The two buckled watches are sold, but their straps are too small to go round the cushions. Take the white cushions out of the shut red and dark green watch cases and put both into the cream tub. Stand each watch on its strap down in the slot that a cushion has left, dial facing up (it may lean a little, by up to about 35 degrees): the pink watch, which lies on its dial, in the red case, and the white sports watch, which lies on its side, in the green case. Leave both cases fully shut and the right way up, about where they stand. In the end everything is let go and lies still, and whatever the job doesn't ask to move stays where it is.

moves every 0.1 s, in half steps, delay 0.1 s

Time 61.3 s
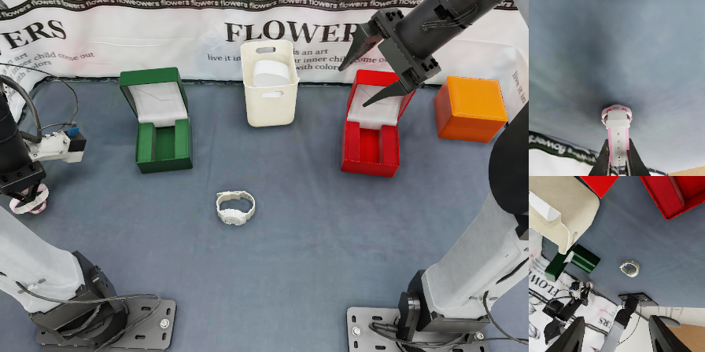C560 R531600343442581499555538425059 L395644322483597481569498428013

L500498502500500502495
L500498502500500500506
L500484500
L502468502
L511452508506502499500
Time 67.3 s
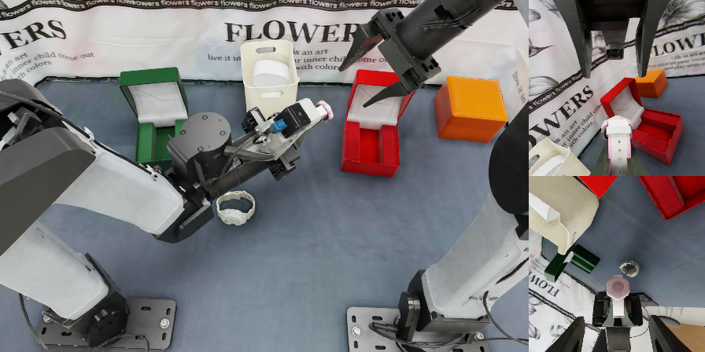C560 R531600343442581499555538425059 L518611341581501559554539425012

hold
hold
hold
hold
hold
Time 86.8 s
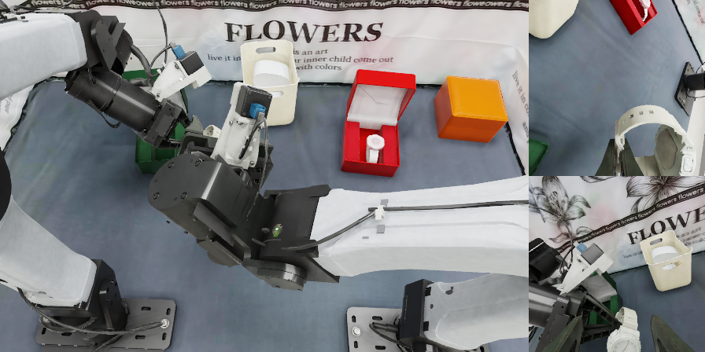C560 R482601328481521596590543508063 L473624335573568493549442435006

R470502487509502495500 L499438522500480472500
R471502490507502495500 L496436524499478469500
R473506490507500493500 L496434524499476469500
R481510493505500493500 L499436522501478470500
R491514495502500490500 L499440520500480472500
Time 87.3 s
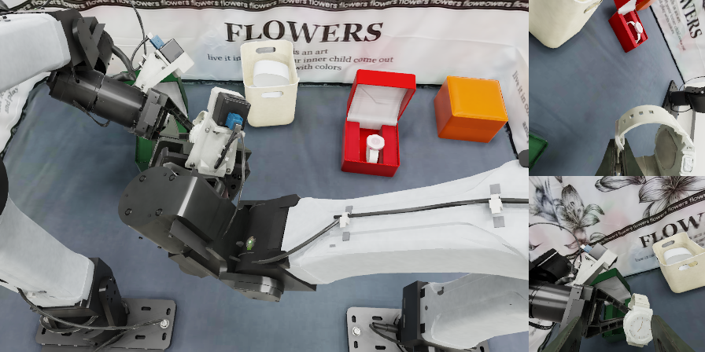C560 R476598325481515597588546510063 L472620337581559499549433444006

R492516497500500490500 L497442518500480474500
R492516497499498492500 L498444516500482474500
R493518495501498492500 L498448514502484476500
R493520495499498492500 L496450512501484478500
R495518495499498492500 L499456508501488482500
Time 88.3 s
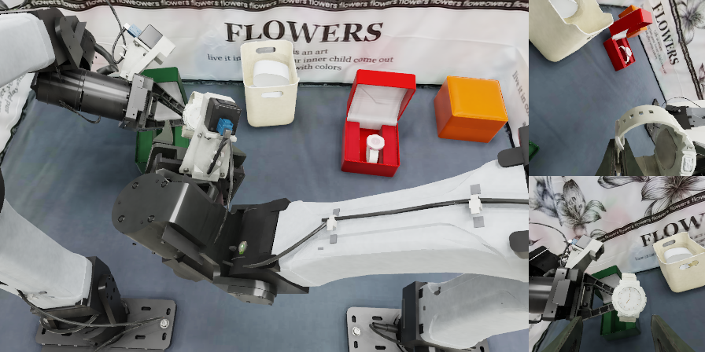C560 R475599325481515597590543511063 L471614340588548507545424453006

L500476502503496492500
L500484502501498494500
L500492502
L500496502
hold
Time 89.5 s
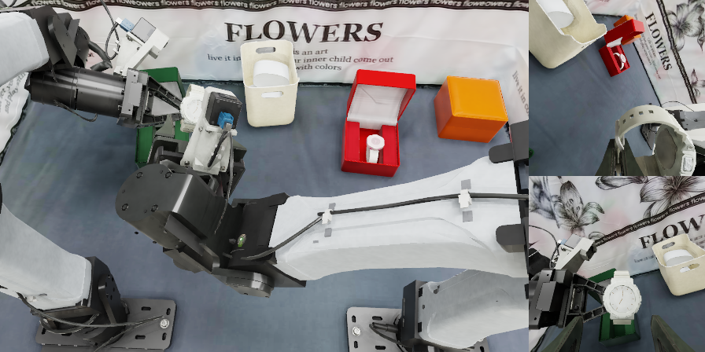C560 R475600328482515597590543510063 L471611340589544510543423453006

R491504529498494498500
R492502523498494500500
R492500523
R492496525
R490496525
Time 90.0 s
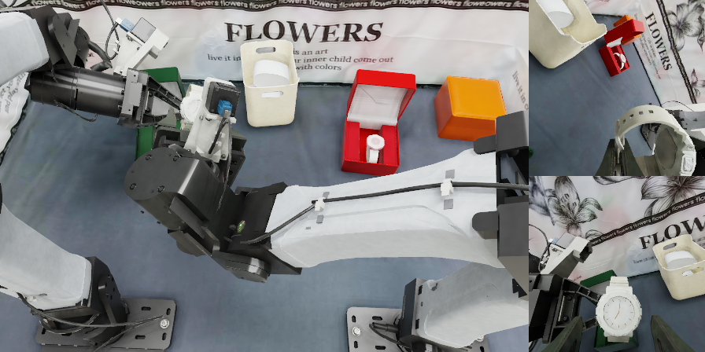C560 R475602333482516597591541510063 L471611340589544510543423453006

R490494523
R491490517
R492488513
R492488511
R492488511
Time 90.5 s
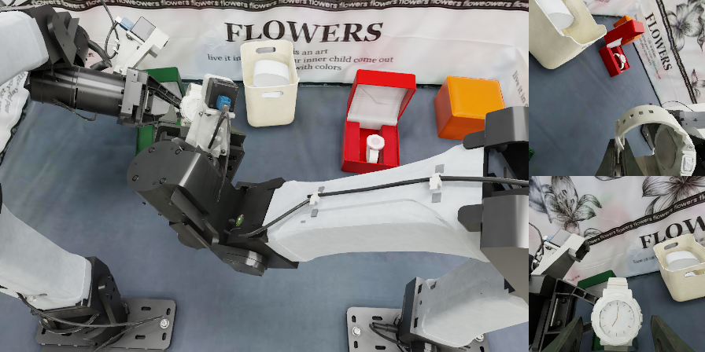C560 R474603334481517597591540510063 L471610341589544510543423453006

R494488511
R494486511
R495490507
R497494504
hold
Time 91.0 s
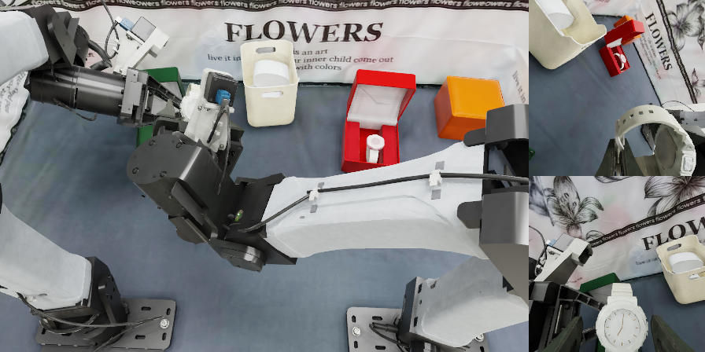C560 R473601336480516597590542511063 L471610341589544510543423453006

hold
hold
hold
R500498500500500500495
R500498500500500500495
R500498500500500500491
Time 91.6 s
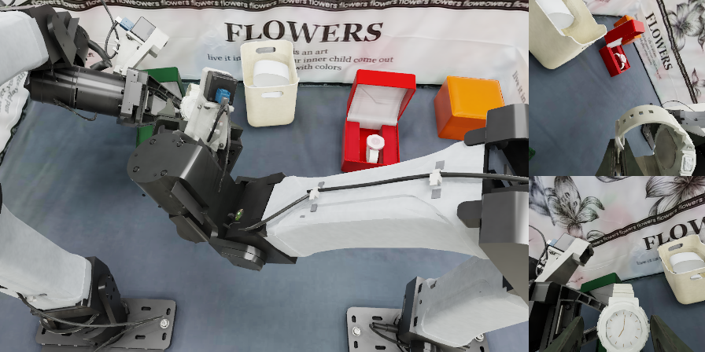C560 R473601336480516597590542512060 L471611341589544510543423453006

R500498500500500500491
R500498500500500500491
R502498500500500500491
R502500500500500500491
R502500500500500500491
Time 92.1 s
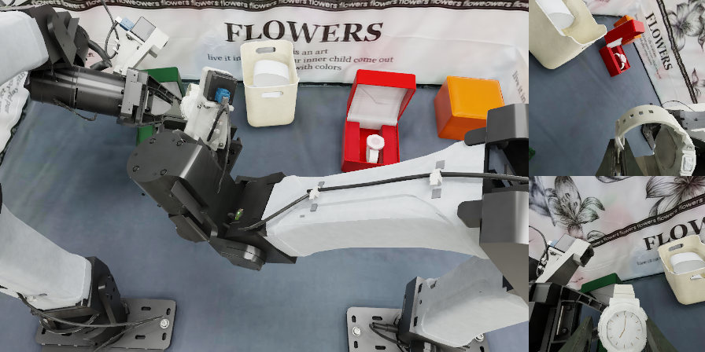C560 R473601336480516597590542512044 L471611341589544510543423453006

R500500498500500500491
R500500498500500500491
R500500500500500500491
R500500498500500500491
R498500498500500500491
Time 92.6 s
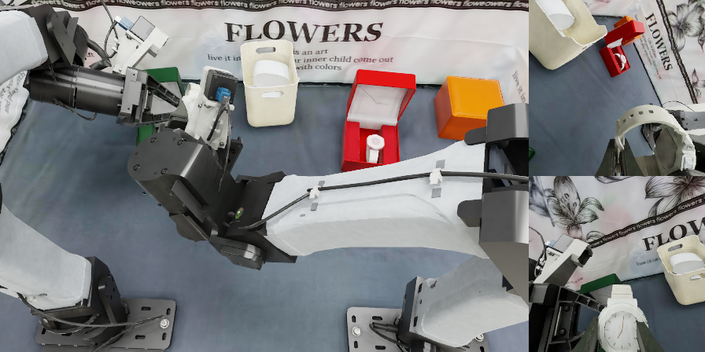C560 R473601336480516597590542511031 L471610341589544510543423453006

R498500498500500500491
R498500498500500500495
R500500498500500500495
R500500500500500500495
R500500500500500500506
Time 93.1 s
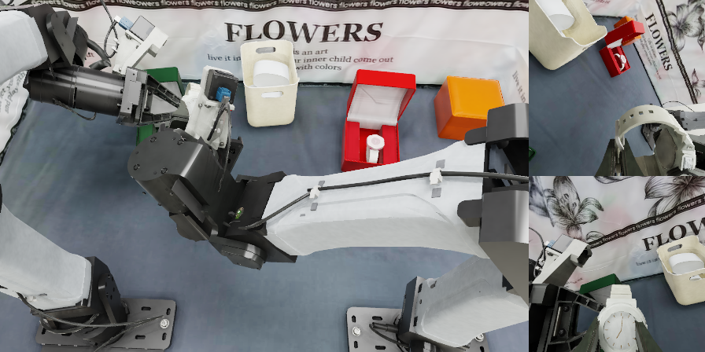C560 R473601336480516597590542511029 L471610341589544510543423453006

hold
hold
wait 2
L500500500500500500516
L500500500500500500516
L500500500500500500510
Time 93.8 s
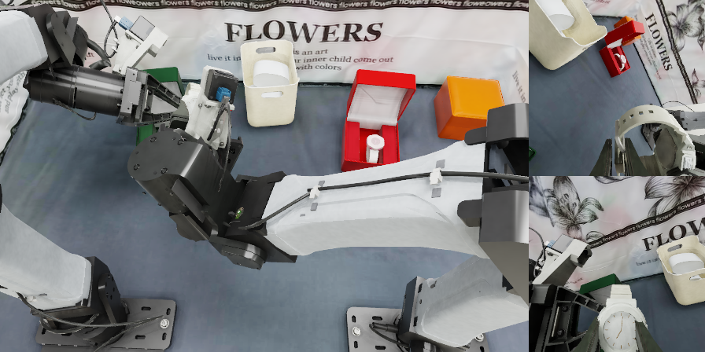C560 R473601336480516597590542511029 L471610341589544510543423453017

hold
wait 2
L490496498
L482492497
L462482500
L444474506508500501500
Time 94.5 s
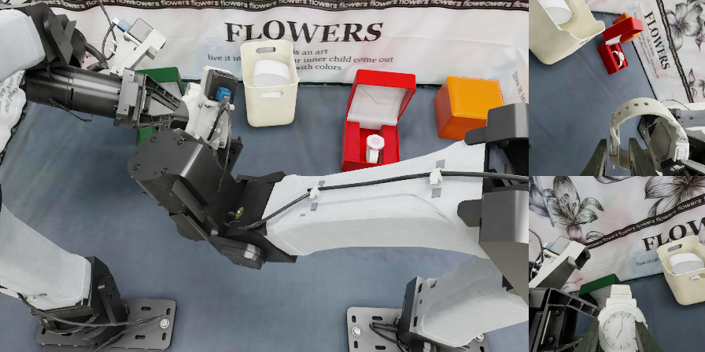C560 R473601336480516597590542511029 L470609339590544509543421456022

R495504503496500497500 L439476513515500506500
R491510507495500495500 L443480517521502511500
R477520515489496490500 L446478522527500522500
R466532521482494487500 L445476526528496529500
R459550530474492482500 L443472528529492535500
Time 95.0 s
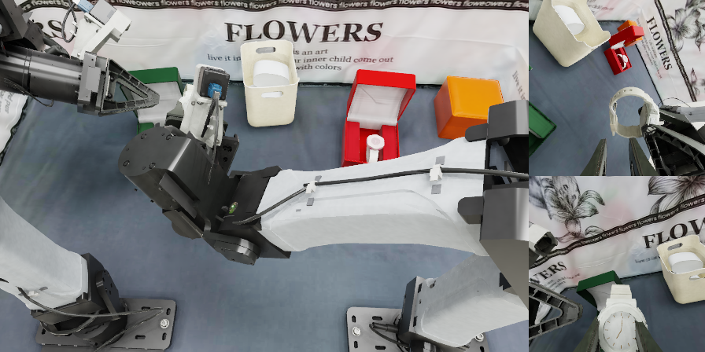C560 R472603337481522596593536511029 L459603341587548514548427452022

R452552535472492482500 L439462527530488539500
R448554536472492484500 L437458529532486541500
R448556535470492483500 L435458528530484543500
R448558535470492481500 L435462528528482541500
R448556535470492481500 L433462528526482540500
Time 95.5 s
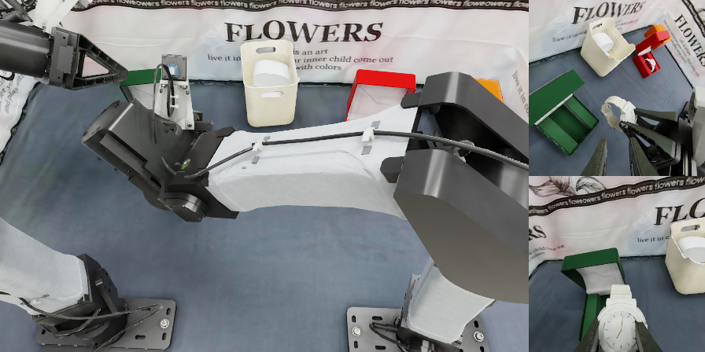C560 R464613343483544588598519510029 L448595347572562531566453441022

R450556535472492482500 L435462526524482538500
R457552532474492484500 L439464525523484536500
R466544525480494487500 L449470518518486529500
R473536520483496489500 L455474515514486524500
R477530519487496490500 L461476514515488523500
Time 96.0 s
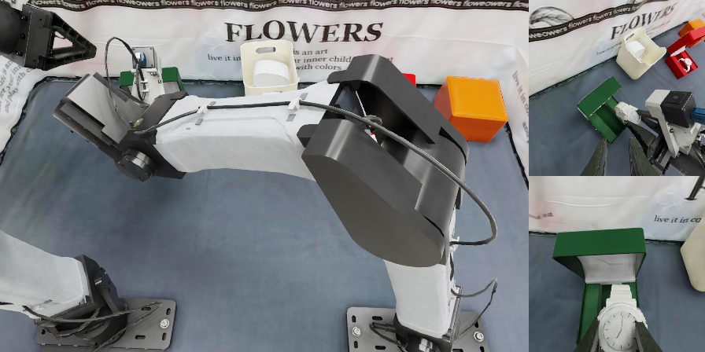C560 R455622348486561578599507512029 L438589351554570547578479441022

R483530518489498492500 L466476513513488520500
R487528516491498491500 L468476511512490516500
R492528515491498491500 L470476512510490514500
R494524513493498493500 L474480510508492511500
R494524513495500493500 L476480509510492512500
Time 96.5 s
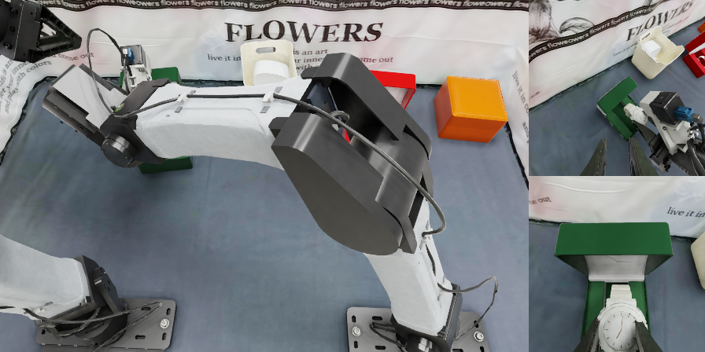C560 R452625350487567574599503514029 L434587353545572553582490443022

R494524513493500493500 L476480510510492512500
R494526513493500491500 L476480509510492512500
R496522512495500493500 L481482507509492507500
R500518510 L483484505507494505500
R503516509 L488486502506494503500
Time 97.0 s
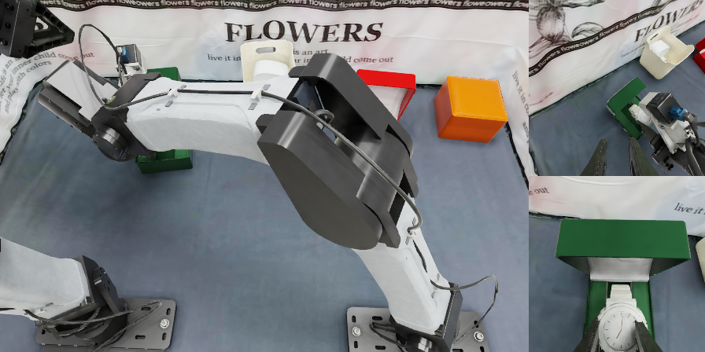C560 R450626351489569571599501515029 L431585355541572556583496445022

R503516509 L490488502506494503500
R505516509 L490488502506496503500
R505516509 L490488502504496503500
R505514507 L491494503
R501508504 L493494503
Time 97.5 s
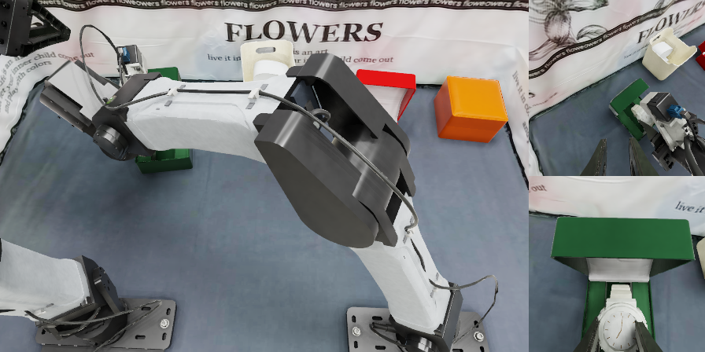C560 R450627352489570571599500515029 L430584355539571558584498446022

L496496501
hold
hold
hold
hold
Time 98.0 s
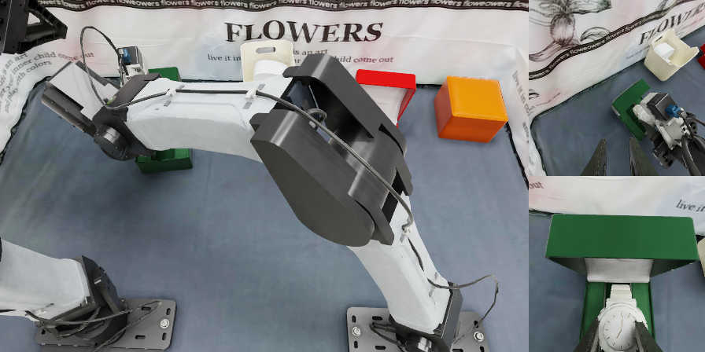C560 R450628352490570571599499515029 L430583355538571559584499446022

hold
R502512500502504500500
R504524501502506500500
R504540501500506500500
R506554501500508500500
R510560498500506498500
R515566494499506496500
R515554492499504496500
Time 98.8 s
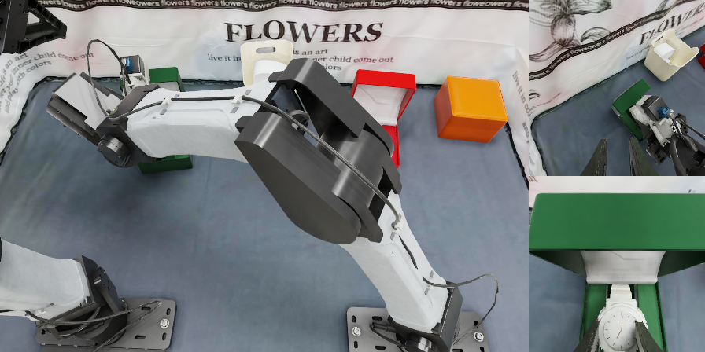C560 R449634353490569571599500513029 L430583355538571559584499446022

R513542494
R513528494
R513522494
R513520494
R513518494
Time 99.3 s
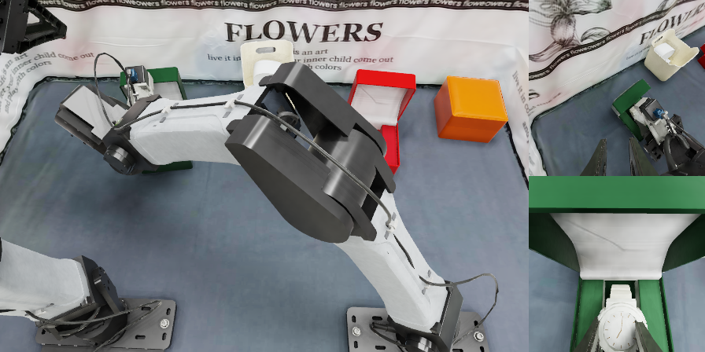C560 R449638353491570571599500513029 L430583355538571559584499446022

R513518494500504498514
R511514496500504498511
R505506497500502500505
R503504496
R501504496
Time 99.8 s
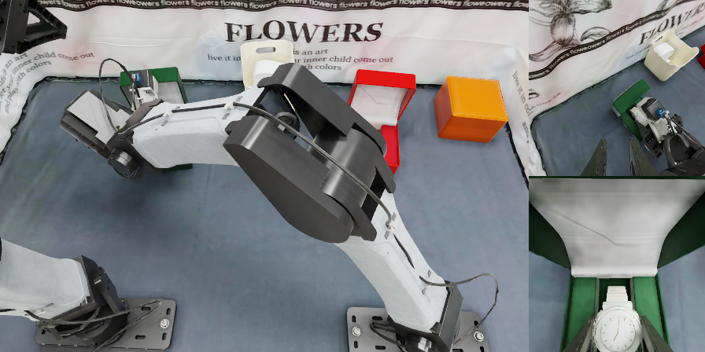C560 R451640353493570571599499511041 L430584355538571559584499446022

hold
R498500498500500500516
R498500498500500500516
R500498500500500500508
hold
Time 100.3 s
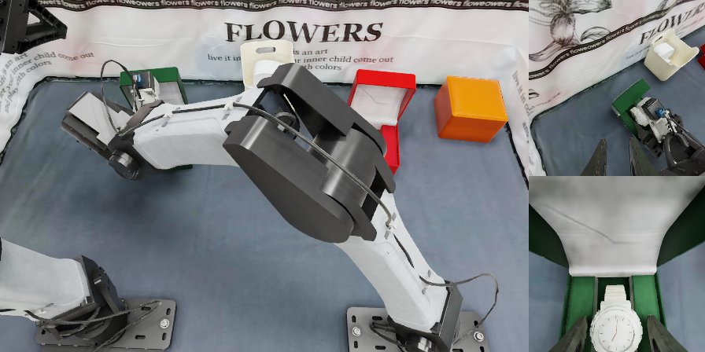C560 R451640353493570571599499511056 L430584355538571559584499446022

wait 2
R498494500
R500490500
R500478500
R498464502
R491440505
R484414510503500507500
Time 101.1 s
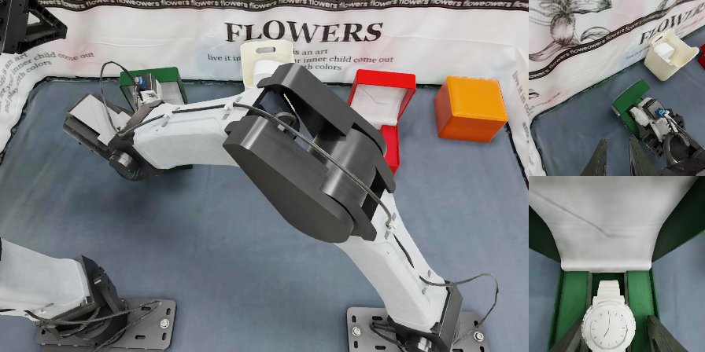C560 R453641352496572570599495511056 L430584355538571559584499446022

R496402512504496511536
R512400512506492513536
R543406507504486511517
R568416506501482508500
R578432504499478506500
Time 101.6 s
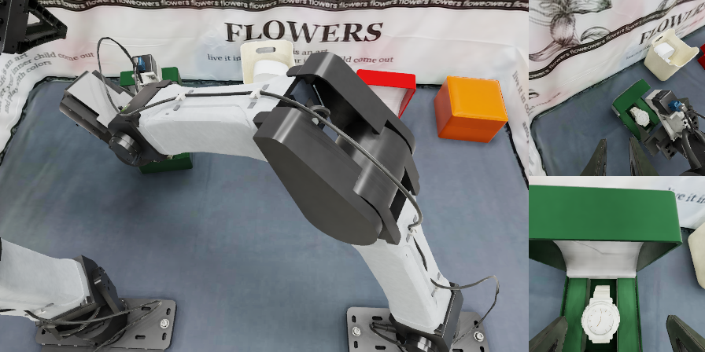C560 R457631352493571570599496513091 L430584355538571559584499446022

R575442499497476504500
R574448495496472501500
R572448495495472503500
R551452496497474504500
R550454493499474504500
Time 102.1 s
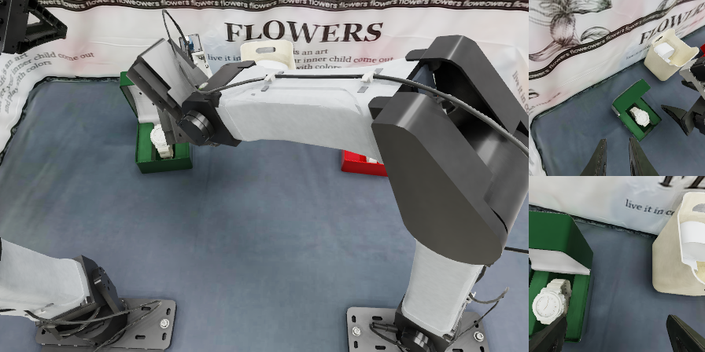C560 R476624353487573567597496522091 L430584355538571559584499446022

R554456492499472504500
R568454492497472504500
R549452495499474506500
R548454491499472506500 L504506501500500500540
R555462486497470504500 L506510501500502500540
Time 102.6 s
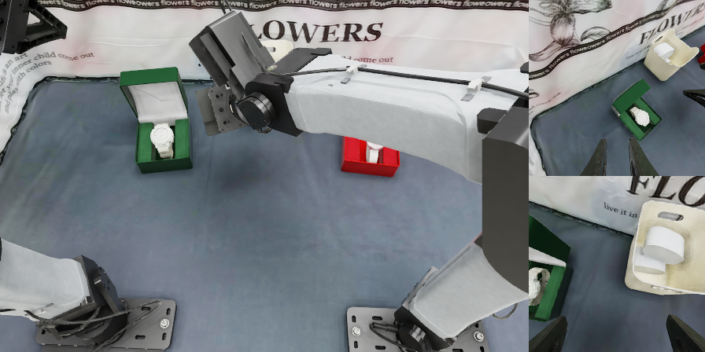C560 R490619354481574565595497531091 L430584355538571559584499446033

R569462486497470504500 L510514500500504502540
R549462487499472504500 L510516500500504502531
R547466487501470504500 L516526500498506502519
R553474484499468504500 L523538497496510501500
R569474484497468504500 L531544497494512501500
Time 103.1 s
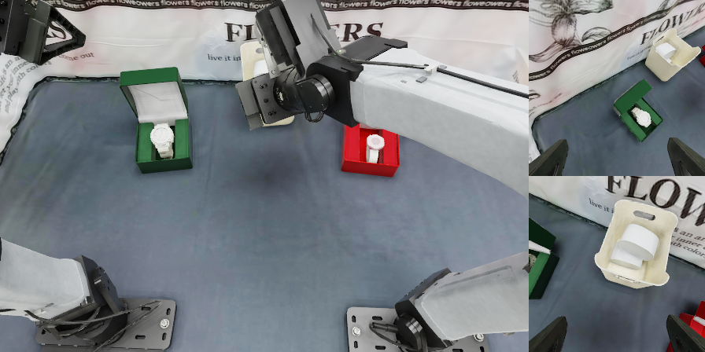C560 R505615354475576561591497540091 L430584356538571559584500446091

R547472485501470506500 L527538496496512501500
R541470484503468507500 L531542497497514504500
R547476481501466506500 L535552497497516504500
R563474483501466504500 L541560494495520505500
R543472486503468507500 L535548493495516503500
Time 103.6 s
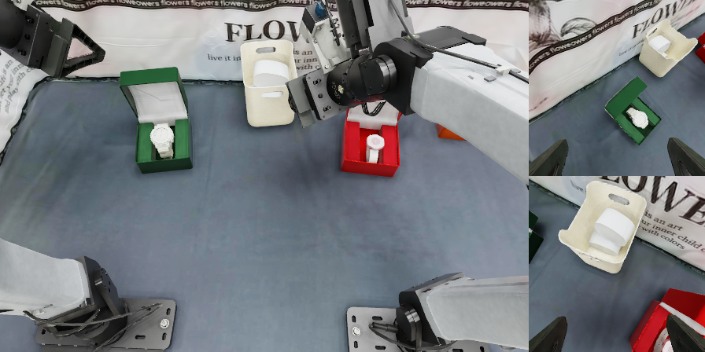C560 R522614354471578555588499548091 L434592356542573554580499440091

R538468488505466507500 L535546493497516506500
R542464488507464507500 L537552496497516506500
R557454497511464508500 L542560492495518505500
R536448503517466509500 L534550491495516503500
R529448509517466509500 L528544492495514503500
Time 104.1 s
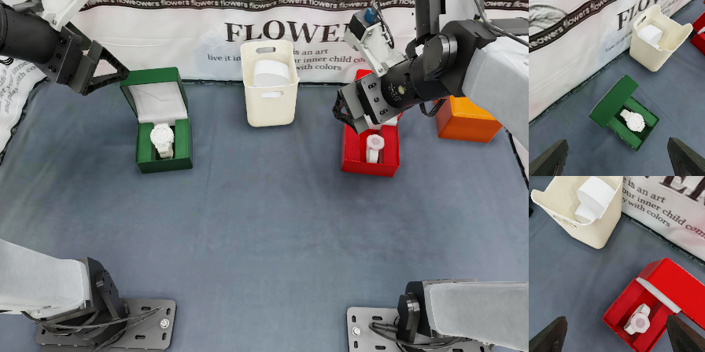C560 R538615351466582547583502556091 L441599357545575549574500432091

R528460504511466508500 L525540494495512503500
R533462507511470508500 L525544494493512503500
R525462510515472506500 L523542493494512501500
R517460511515474506500 L519540493496510501500
R507462509515478506500 L517534493496508501500
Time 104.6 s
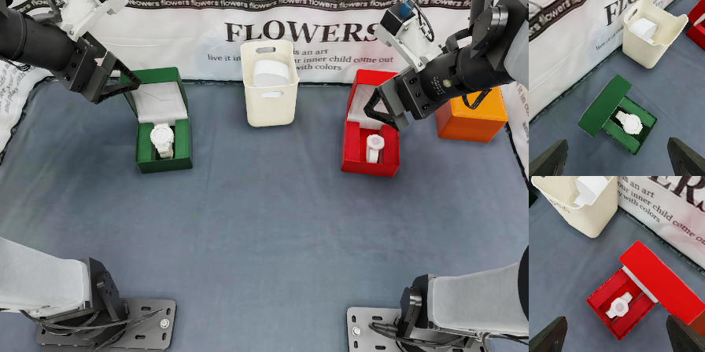C560 R548613350460582542576503565091 L444603357547576546570500428091

R504464511515482506500 L517532493496508501500
R505466509513484508500 L517530493496508501500
R507466509511486508500 L515532492496508501500
R505468509511486508500 L515530492496506501500
R504468511513488506500 L515530492496506501500
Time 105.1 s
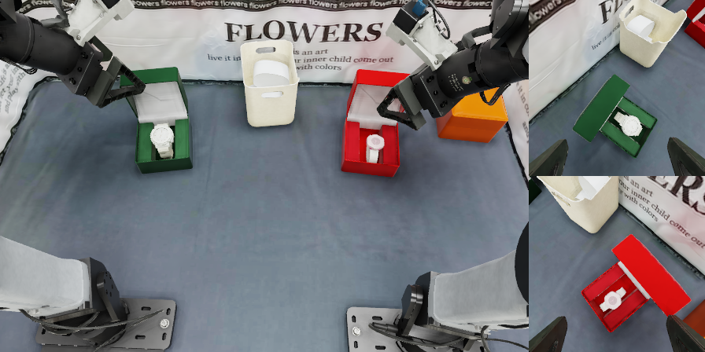C560 R552612350458581540572503569091 L445605357548576544568500427091

R504466511513488508500 L515530492494506501500
R498468510511490508500 L513528492494506501500
R495468509511490508500 L513526492496506501500
R491470509511492508500 L511522492
R490470511511494508500 L511522492
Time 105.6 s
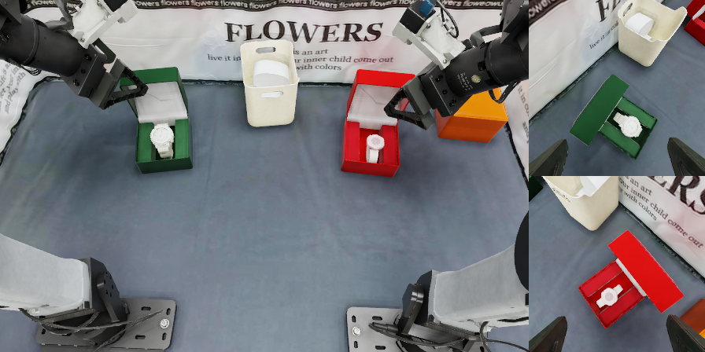C560 R554612350457581539570503571091 L446606357548576543567500426091

R490470511511494508500 L511522492
R491470509511494508500 L511522492
R491476507509494507500 L509516493
R493484503505496505500 L505508497
R496490501 L502504498
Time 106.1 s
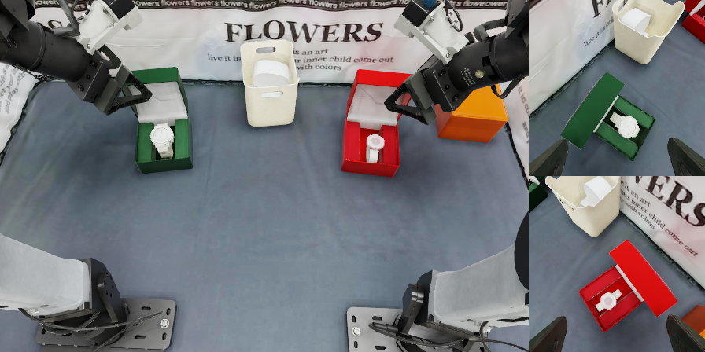C560 R553609352454579541568502573091 L447609356548577541566499425091

R498494500
R500498500
hold
hold
R494502511 L507500509
R486504522 L513502520500498498500
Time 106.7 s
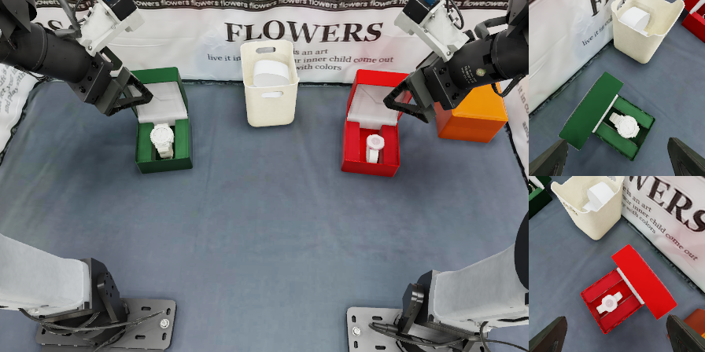C560 R553608352453578542568502574091 L447609356548577541565499424091

R473510544 L526508540
R458518562 L534514558496494497500
R464518549 L527510549494492499500
R469526546494506499500 L521504550498490500500
R470528552496506497500 L519500558502490498500
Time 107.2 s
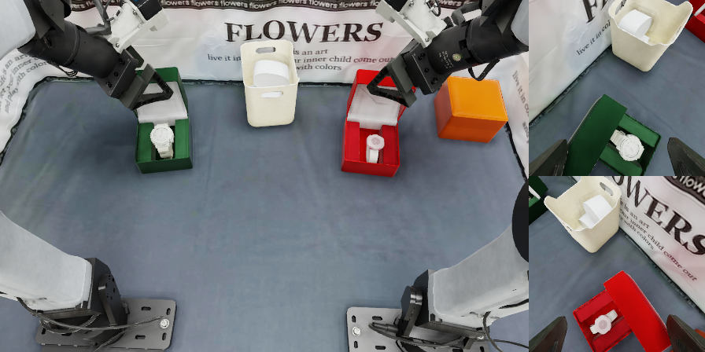C560 R547609361451577542566501575092 L454614363549578539564499423091

R475540545494506497500 L515512549502492498500
R484554528492506497500 L507526533500492498500
R494552511494506497500 L500522516500492500500
R495554493492504499500 L499528496494494499500
R492550472488504498500 L501524480492494499500
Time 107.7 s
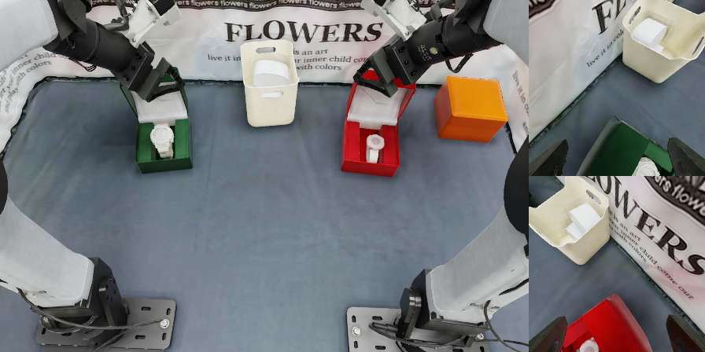C560 R544613369452576545567499574092 L456618370548576543565501424091

R489540464490502498500 L500512472496496497500
R489526454492502497500 L502500460
R486510443 L505498444
R488508431499502496495 L503506438494496497495
R489516425498502498495 L502512434494496499495
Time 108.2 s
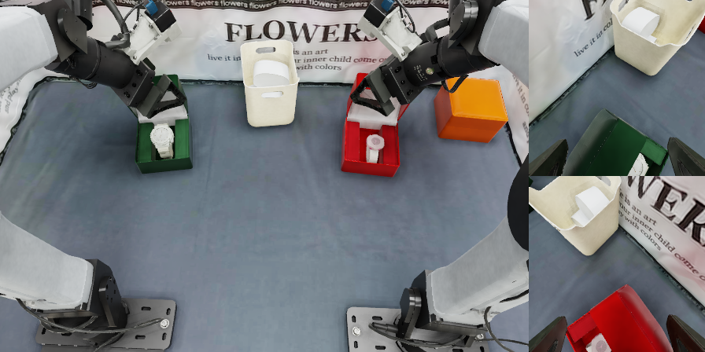C560 R543618362452577542568502574091 L457620363548577543566501425091

R491532424498502498491 L500522431496496499491
R495544426496502497491 L498528435498496498491
R500556433496502497491 L494534446500496498491
R503560442496500497491 L491540456498496498491
R505562452498500498491 L493542467498498498491
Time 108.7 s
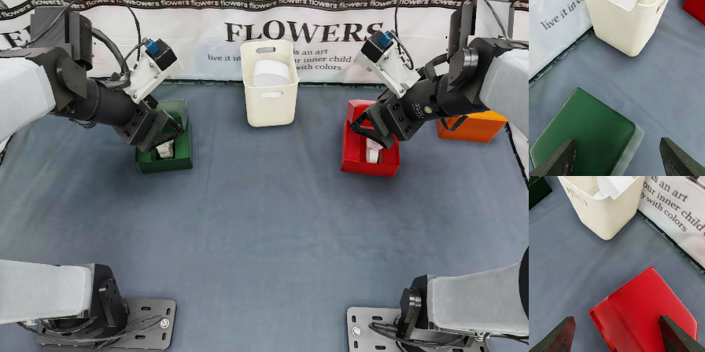C560 R542623349452577542568502574076 L457627349548577541566500425076

R504560460498500498491 L492540474500498498491
R501554468498500498491 L493532483502498498491
R498548473498500500491 L494526489502498498491
R499538480498500500491 L496526487498498498491
R499532482498500500491 L498528484494498497491
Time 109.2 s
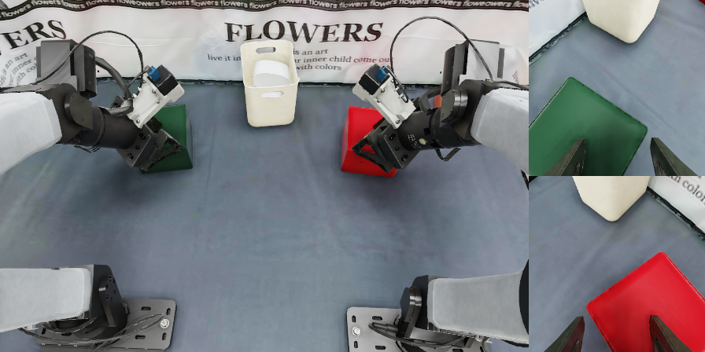C560 R543632344453577542568501574059 L456633346547576544566503425059

R497530479496500499493 L501528482490498497493
R495528477 L501528480488498496500
R497528477492502499500 L499526480486498496500
R499528478492502499500 L499526480486498496500
R499514478492502499500 L501514480486498496500
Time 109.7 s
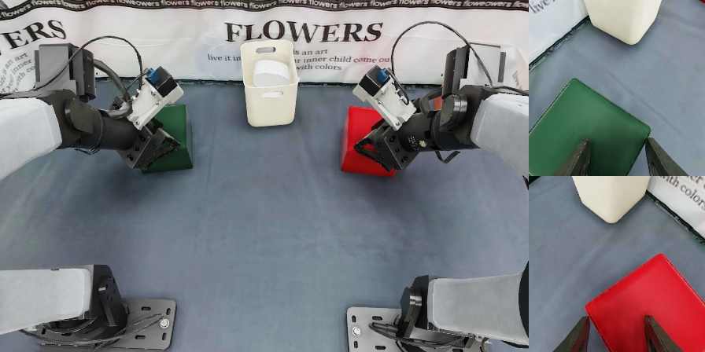C560 R542632344452576544567500574051 L456634347547575546566505425051

R497502477492502499500 L501500480486498496500
R498460473492502497500 L500456474488498496500
R500418472 L499416469490498497500
R504398486505502497500 L498394486
R506392503515502494500 L495382507514496500500
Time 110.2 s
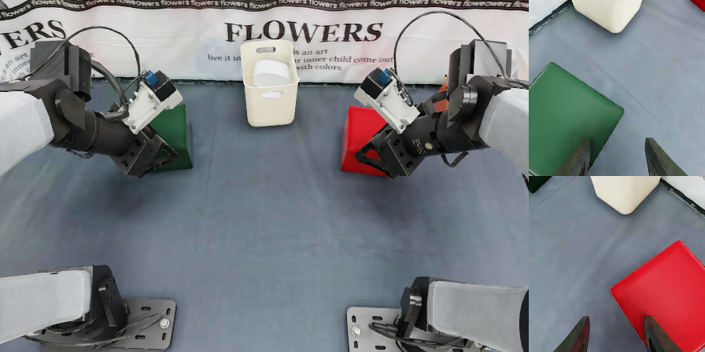C560 R542627338451579537567507574051 L457630339548580537566495425051

R503432505511502496500 L494416511512496500500
R505464507509502497500 L494448511508496499500
R505484505 L494470511506498499500
R504488503 L494474511504496499500
R504488503 L494474511506496499500
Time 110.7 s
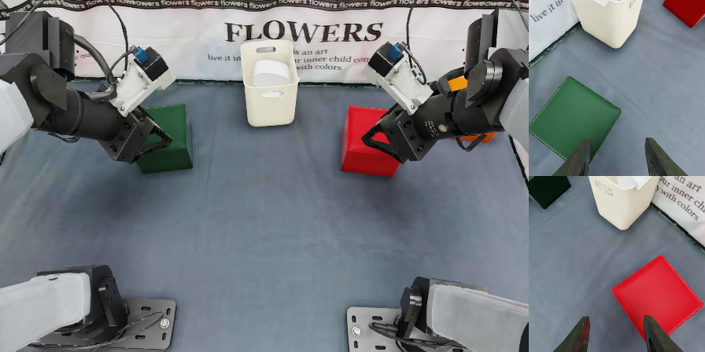C560 R542618338452578540567503574051 L457620339548578539566498425051

R503488505 L494474511504496499500
R503488505 L495478509
R503490505 L497486506
R504494503 L500494502
hold
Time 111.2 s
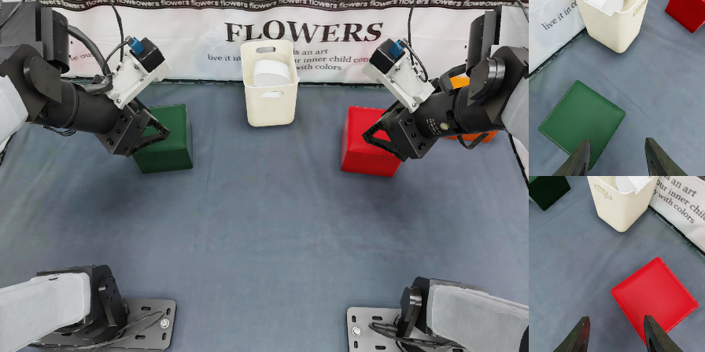C560 R542616338452577542568502574051 L456617341547578542566500425051

hold
hold
hold
hold
hold
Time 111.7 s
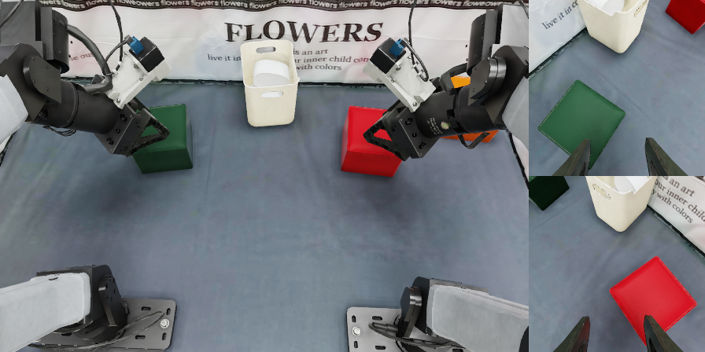C560 R542616338453578542568502573051 L456617341547578542567499426051

hold
hold
hold
hold
hold
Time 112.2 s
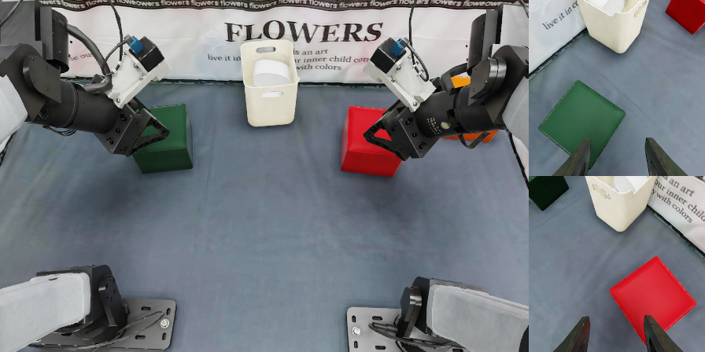C560 R542616338453578542568502573051 L456617341547577542567499426051

hold
hold
hold
hold
hold
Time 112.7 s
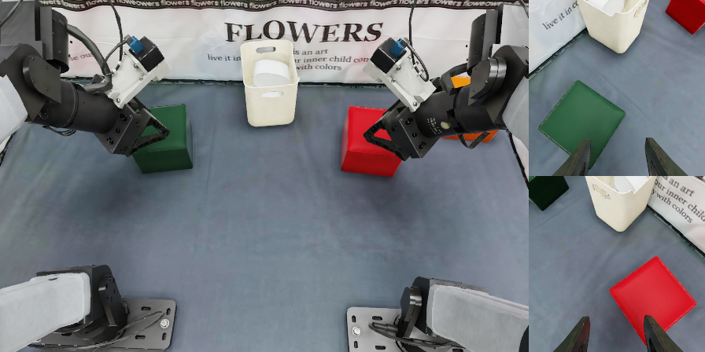C560 R542616338453578542568502573051 L456617341547577542567499426051

done
